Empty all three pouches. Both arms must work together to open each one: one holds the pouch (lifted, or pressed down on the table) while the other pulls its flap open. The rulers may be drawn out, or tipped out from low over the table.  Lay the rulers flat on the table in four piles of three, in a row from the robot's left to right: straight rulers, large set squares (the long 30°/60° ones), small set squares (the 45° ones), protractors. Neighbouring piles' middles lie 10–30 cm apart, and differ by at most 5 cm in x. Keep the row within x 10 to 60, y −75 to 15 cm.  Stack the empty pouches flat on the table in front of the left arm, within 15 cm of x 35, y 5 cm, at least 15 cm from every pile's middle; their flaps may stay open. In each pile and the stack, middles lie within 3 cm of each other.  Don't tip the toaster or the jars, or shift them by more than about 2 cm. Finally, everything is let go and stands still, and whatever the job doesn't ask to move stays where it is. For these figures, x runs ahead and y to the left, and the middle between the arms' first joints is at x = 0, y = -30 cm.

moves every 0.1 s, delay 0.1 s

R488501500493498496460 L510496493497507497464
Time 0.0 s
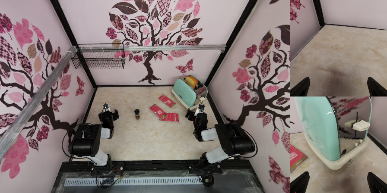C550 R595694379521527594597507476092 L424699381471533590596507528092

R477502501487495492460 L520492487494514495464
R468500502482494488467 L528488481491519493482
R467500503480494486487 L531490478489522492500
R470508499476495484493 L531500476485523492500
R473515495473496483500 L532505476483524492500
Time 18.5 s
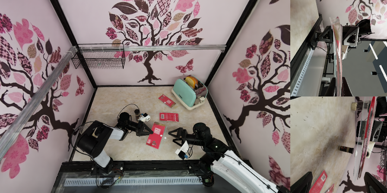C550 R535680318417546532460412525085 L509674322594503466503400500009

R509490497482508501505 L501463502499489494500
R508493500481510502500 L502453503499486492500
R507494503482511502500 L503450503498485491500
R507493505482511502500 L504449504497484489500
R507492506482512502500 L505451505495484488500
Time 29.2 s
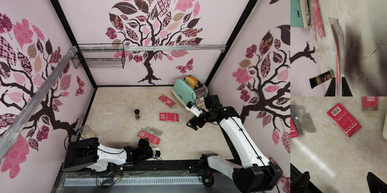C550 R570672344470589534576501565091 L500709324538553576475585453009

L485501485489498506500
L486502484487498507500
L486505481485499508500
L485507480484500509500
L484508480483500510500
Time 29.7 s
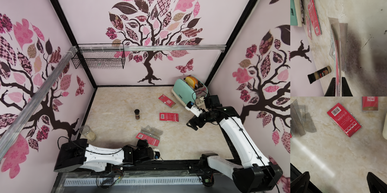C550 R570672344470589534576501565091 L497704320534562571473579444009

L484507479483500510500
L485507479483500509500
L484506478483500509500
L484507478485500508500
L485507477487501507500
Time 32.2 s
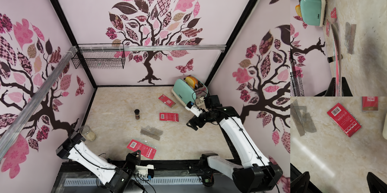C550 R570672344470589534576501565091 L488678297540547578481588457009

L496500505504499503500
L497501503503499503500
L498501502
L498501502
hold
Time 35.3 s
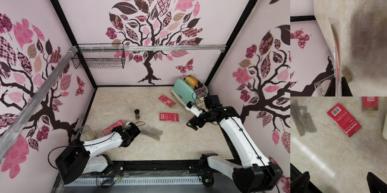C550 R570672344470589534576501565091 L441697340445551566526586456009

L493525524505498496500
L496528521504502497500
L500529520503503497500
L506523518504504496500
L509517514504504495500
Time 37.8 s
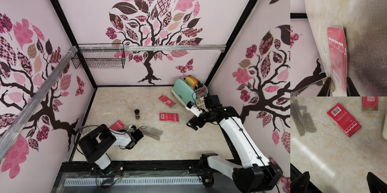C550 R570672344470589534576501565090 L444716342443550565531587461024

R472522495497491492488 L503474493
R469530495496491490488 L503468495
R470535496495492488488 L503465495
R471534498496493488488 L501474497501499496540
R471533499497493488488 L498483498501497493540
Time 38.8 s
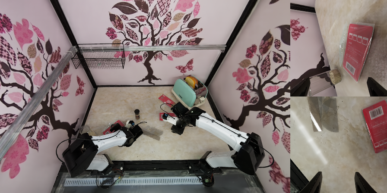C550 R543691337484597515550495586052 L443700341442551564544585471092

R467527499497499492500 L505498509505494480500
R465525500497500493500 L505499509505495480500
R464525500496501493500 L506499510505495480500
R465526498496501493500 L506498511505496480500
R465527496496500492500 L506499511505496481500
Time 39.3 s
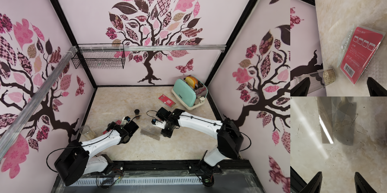C550 R529702335493600507544497589052 L440698343446557561561577482092

R469525495496500493500 L505498513506496479500
R473523495496500493500 L505497514507495476500
R485516497497501494500 L502494518506494474500
R495510497498502496500 L502492521504495472500
R502506497499502496500 L502489526502497471500
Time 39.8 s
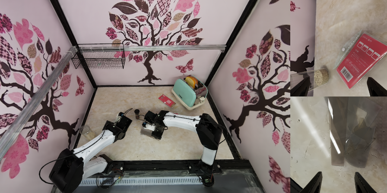C550 R516710335498600502542499591052 L436696346451565558578562497092

R504504496499501497500 L504485530503498470500
R504504496499501497500 L505482533503500470500
R504504496499501497500 L505482534503501471500
R504504497499501497500 L505483533500503472500
R504504497499500497500 L507486530498505474500
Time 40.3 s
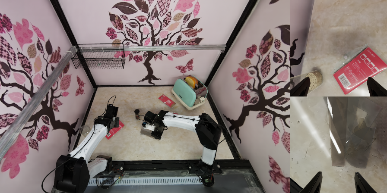C550 R516710335499600502543499590052 L429691353462577552592537511092

R504504498499500497500 L509488525498507478500
R503503499 L511491520498508481500
R501502500 L511492517499508484500
L510492516500508486500
L510491516501507488500
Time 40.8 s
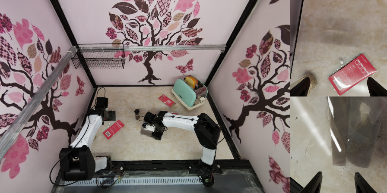C550 R517711333501600500544499590052 L426688361480587546598515514092

L509491515502507490500
L508490516502506490500
L507490516502506490500
L507490516503506492500
L509492513504506494500
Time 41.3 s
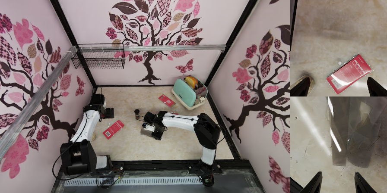C550 R517711334501600500544499590052 L425686363488589543599507514092

L510493511504506495500
L510493511504506496500
L509493511504506496500
L508493512505505496500
L508493512505505496500
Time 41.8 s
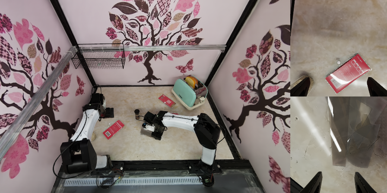C550 R517711334501600501544499590052 L426686363490590542599505513092

L507494511505504497500
L504495509504503498500
L502496507503502499500
L501498504
L500499502
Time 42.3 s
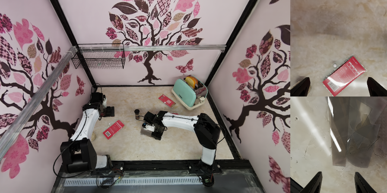C550 R517711334501600501544499590052 L428684366495589546600501509092

hold
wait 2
R500506501501499500500
R499512501502498499500
R498518502503496499500
R499523502503496499500
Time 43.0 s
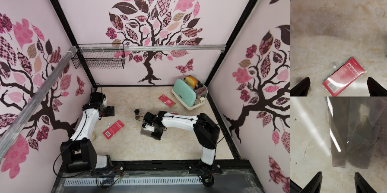C550 R516712334501600501543498590052 L428684366495588547600501508092

R501523502503496499500
R501521502503497499500
R500516502502497500500
R500514501
R502513500
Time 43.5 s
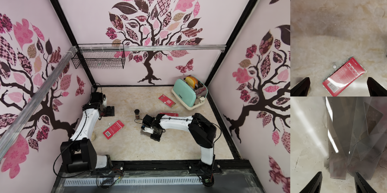C550 R515719335503600504540495591052 L428684366495588547600501508092

R503513499
R504511499
R504508499
R504506499
R504506499
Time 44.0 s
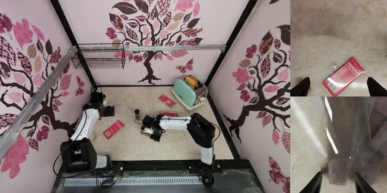C550 R515721335502600505540495592052 L428684366495588547600501508092

R504506499500499499495
R504506498500499499495
R504505499500500499492
R502503499500500500492
R501501500500500500492
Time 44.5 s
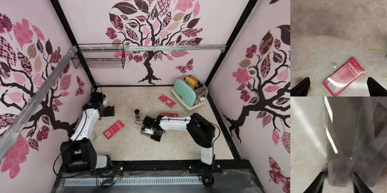C550 R516722334503600505539495592045 L428684366495588547600501508092

R500500500500500500492
R500500500500500500492
R500500500500500500492
R500500499499500500492
R500500499499500500492
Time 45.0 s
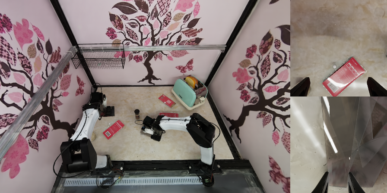C550 R516722335503600506539493592030 L428684366495588547600501508092

R500500499499500500492
R500500499499500500495
R500500499499500500495
R500491499499500500506
R500483499
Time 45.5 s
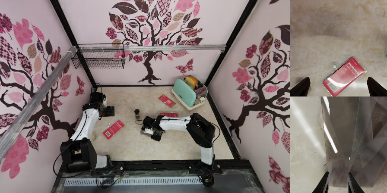C550 R516722335503600506539493592029 L428684366495588547600501508092

R500475499
R498467501
R497470502
R498475502502500503500
R499481501502500503500
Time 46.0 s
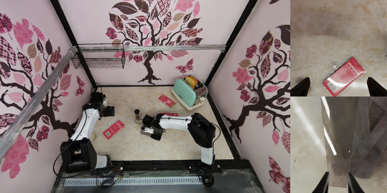C550 R516718334505600503538495592029 L428684366495588547600501508092

R498484502502500503500
R497485502502500503500
R497486502502501503500
R497487502502500503500
R497491503
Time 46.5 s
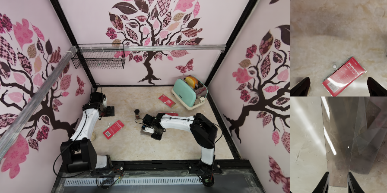C550 R517716334505600504538495592029 L428684366495588547600501508092

R497495502
R498499501
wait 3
R493500495500497500500
R487499489500493500500
R476497481499487500500
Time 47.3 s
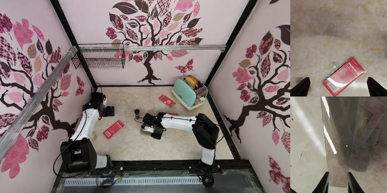C550 R515713334502600505538494592029 L428684366495588547600501508092

R469497473499482499500
R475501476498484498500
R477506475497483497500
R480509475497483495500
R481508478498484496500
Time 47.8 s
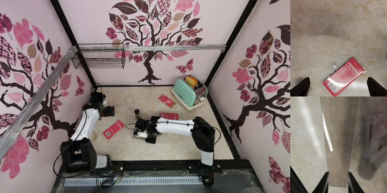C550 R503709326498600506520494598029 L428684366495588547600501508092

R484515481498487496500
R490521485498490496500
R496522491498494496500
R498524494498496497500
R498523497
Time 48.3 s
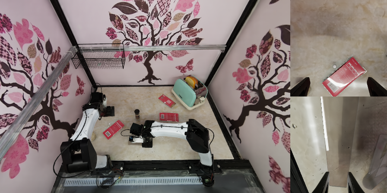C550 R497711320499600505504495600029 L428684366495588547600501508092

R498524498
R501527497
R503525496499499497500
R503524496499499497500
R503524497499499497500
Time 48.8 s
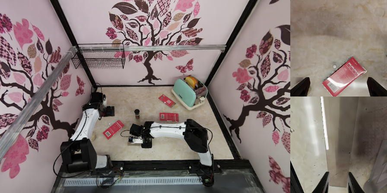C550 R496714320498600505503495600029 L428684366495588547600501508092

R503525497499499497500
R504526496499499496500
R504523496499499497500
R504519496499499497500
R504517496499499497514
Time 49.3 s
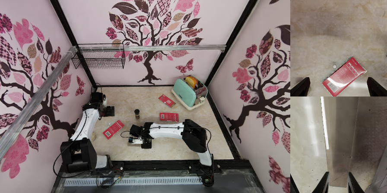C550 R495717320498600505503495600029 L428684366495588547600501508092

R504516496499499497514
R504516496499499497509
R504516496499499497500
R504514497499499497500
R503510498
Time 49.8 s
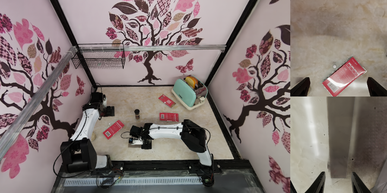C550 R496719319499600504503496600042 L428684366495588547600501508092

R501504499
hold
hold
hold
hold
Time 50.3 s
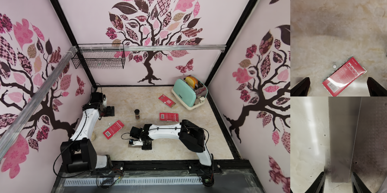C550 R496721319500600504502496600042 L428684366495588547600501508092

R501491500
R501482500
R502470510500501500537
R501458521500501501537
R499462535500501502519
R503472545
R508484547
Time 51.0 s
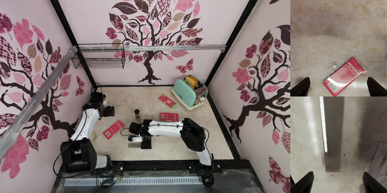C550 R495715322501600504502496600079 L428684366495588547600501508092

R509494542
R508500536498498497500
R506500530498498498500
R504497526
R503495521
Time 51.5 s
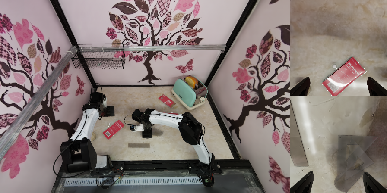C550 R498713341501600504503496600079 L428684366495588546600501508092

R502495518
R503496515
R503497513
R503496512
R502496512
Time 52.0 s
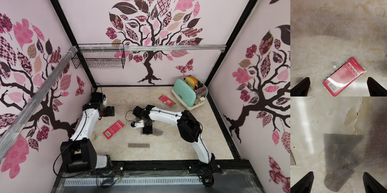C550 R498713347501600504502496600079 L428684366495588546600501508092

R502496512
R503496511
R503497508
R503496505
R502496504
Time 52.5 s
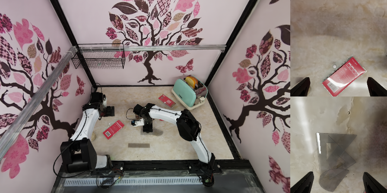C550 R498713350501600504502496600079 L428684366495588546600501508092

R501496504
R501496504
R501496504
R501497503
R502499502
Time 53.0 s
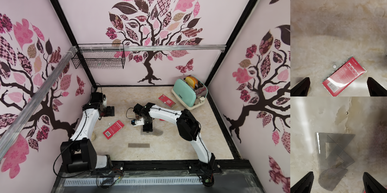C550 R498712350500600503502497600079 L428684366495588546600501508092

hold
hold
hold
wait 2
R499507501498500500500
R500514502496501500500
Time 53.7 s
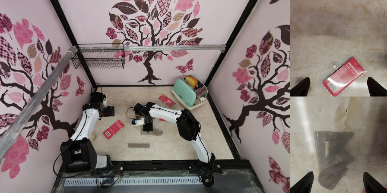C550 R499712350501600502502498600079 L428684366495588546600501508092

R500521502495501500500
R501523502495501500500
R499518502
R497513501
R497510501
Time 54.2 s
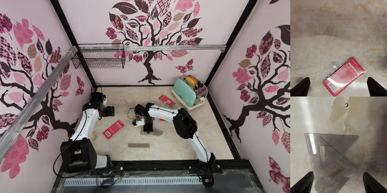C550 R500719351502600496504504600079 L428684366495588546600501508092

R498511500
R500511499
R501510498
R502508498
R502507498
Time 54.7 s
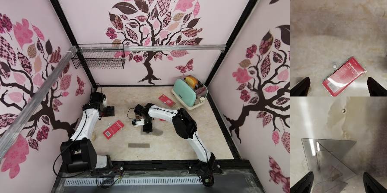C550 R499720352501600497504503600079 L428684366495588546600501508092

R502507497500500500495
R502507497500500500495
R502504498500500500492
R499500500500500501492
R499500499500500500492
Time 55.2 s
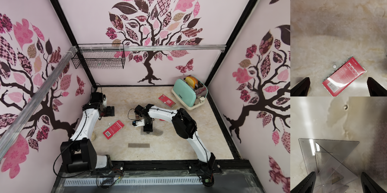C550 R499722352501600497504503600070 L428684366495588546600501508092

R500500498500500500492
R500500498500500500492
R501500499500500500492
R501500499500500499492
R501499499500500499492
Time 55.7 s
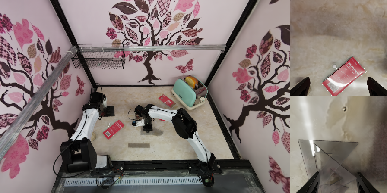C550 R499722352500600497504503600057 L428684366495588546600501508092

R501499499500500499492
R502500500500500499495
R502500500500500499506
R502491500
R501483500
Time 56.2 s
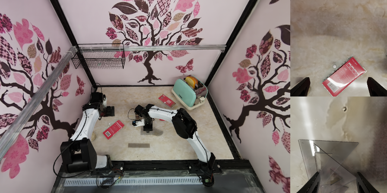C550 R499722352500600497504503600057 L428684366495588546600501508092

R502474500
R500466501
R497470503
R497475504502500502500
R497480503502500502500
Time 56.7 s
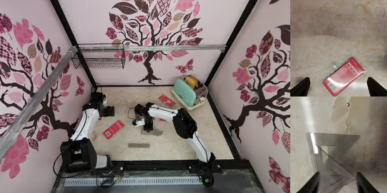C550 R500719351503600495504505600057 L428684366495588546600501508092

R496481504503500503500
R494481505503500504500
R494481506503500504500
R494482506503500504500
R495486504503500503500
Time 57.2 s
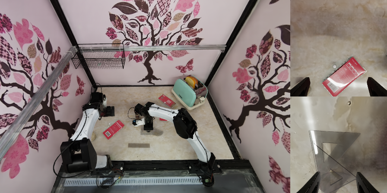C550 R500716351503600495504505600057 L428684366495588546600501508092

R498493501
hold
R501503500
R501504500
R501504500
R501503500
R501503500
R501503500
R501503500
R501503500
R500503499
R511503496499498499500
R522502492500496500500
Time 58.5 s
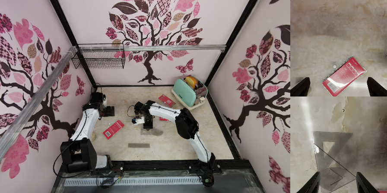C550 R499713352501600497504503600057 L428684366495588546600501508092

R534500488500494500500
R537492491502493503500
R535487496504492505500
R535489497505492505500
R536493495504491505500
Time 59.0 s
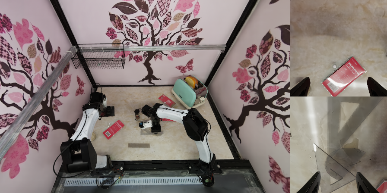C550 R515714344504600494498506600057 L428684366495588546600501508092

R536496493503490504500
R537496493503490504500
R537495493503490504500
R538496492503490503500
R538496492503493503500
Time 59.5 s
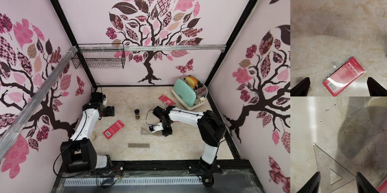C550 R532712339503600495489505599057 L428684366495588546600501508092

R538497491503495502500
R539497490503497502500
R539498490503498501500
R540498490
R541499489502499501500
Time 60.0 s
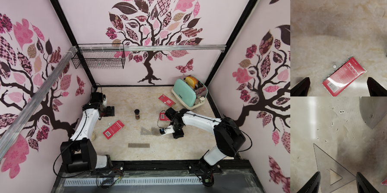C550 R547711334502600497487503599057 L428684366495588546600501508092

R542499488
R542499487
R540499487500498500500
R528501488499497499500
R522509488498496499500
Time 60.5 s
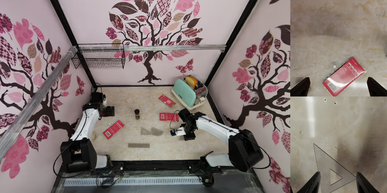C550 R565709331500600501491499600057 L428684366495588546600501508092

R518516489498496499500
R515517490498497499500
R508516497
R502514502502498501500
R500514503
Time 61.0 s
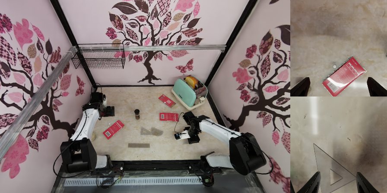C550 R571714327502600498489502599057 L428684366495588546600501508092

R501514502
R500511501
R501511501
R501512500
R501511499
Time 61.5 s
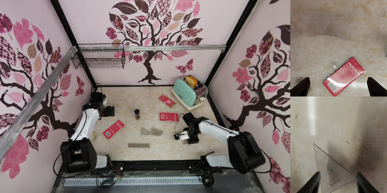C550 R571717327501600500489500599057 L428684366495588546600501508092

R501511499
R501510500
R501509499
R501507498
R501505498499499500514
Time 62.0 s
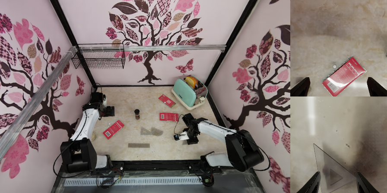C550 R571720327501600500489500599057 L428684366495588546600501508092

R501504498499499500514
R501504498499499500509
R501504497
R501504497
R501503498
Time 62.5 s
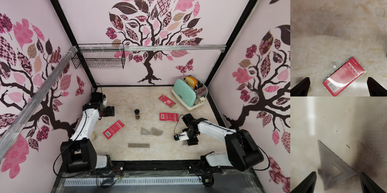C550 R571720327501600500488500599070 L428684366495588546600501508092

hold
hold
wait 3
R500491500
R500483500
R492469502500501500512
